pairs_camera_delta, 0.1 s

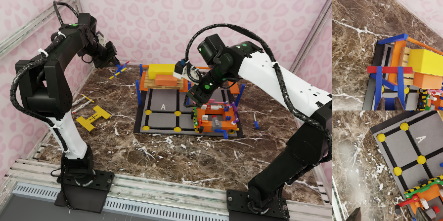R 84 -39 707, -46 43 77, 47 -62 63, 60. L -209 -201 860, 41 16 90, 83 -47 -30, 11. Camera 746, 0 -67 -74

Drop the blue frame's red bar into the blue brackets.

R: position x=-1 y=+0 z=+0 rotation rx=+0.0 ry=-0.2 rz=-0.1 grip=+2 | L: position x=+13 y=+22 z=-29 rotation rx=-4.3 ry=+2.8 rz=-2.0 grip=-11
